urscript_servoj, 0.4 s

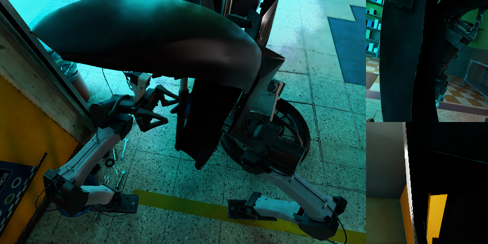R joints 54 66 78 61 -22 86, 75 -102 978, -13 45 88, 62 74 -28, 9. L joints -27 79 72 61 71 -70, 189 37 808, -25 -93 27, -91 33 27, 92. Camera -105 -13 1268, 49 3 -87, 5 -100 -1
servoj([0.9380, 1.1546, 1.3565, 1.0659, -0.3815, 1.5069]) # right
rq_move(231) # right
servoj([-0.4632, 1.3709, 1.2627, 1.0661, 1.2369, -1.2174]) # left
rq_move(2) # left

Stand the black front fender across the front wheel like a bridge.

servoj([0.8059, 1.0859, 1.3444, 1.1744, -0.3570, 1.5109]) # right
rq_move(255) # right
servoj([-0.4361, 1.3621, 1.2488, 1.0365, 1.2893, -1.1648]) # left
rq_move(0) # left
